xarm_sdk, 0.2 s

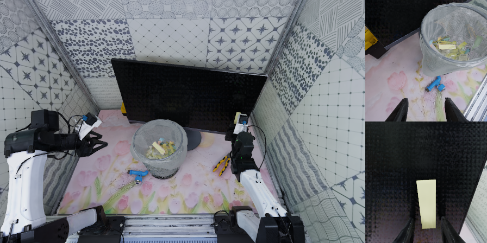R 381 -323 277, 98 -16 -10, -16 -99 0, 34. L 247 255 344, 48 -55 -69, -75 -67 1, 45. Camera -103 -76 888, 63 1 -77, 0 -100 -2
right.set_servo_cartesian([380.9, -323.5, 277.4, -177.6, -84.5, -11.4])
right.set_gripper_position(326)
left.set_servo_cartesian([247.5, 255.2, 344.2, 179.2, -46.5, -47.7])
left.set_gripper_position(438)

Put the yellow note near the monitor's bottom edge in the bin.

right.set_servo_cartesian([381.3, -323.5, 280.0, -177.3, -84.8, -11.8])
right.set_gripper_position(331)
left.set_servo_cartesian([247.5, 255.1, 344.5, 179.1, -46.4, -47.6])
left.set_gripper_position(436)
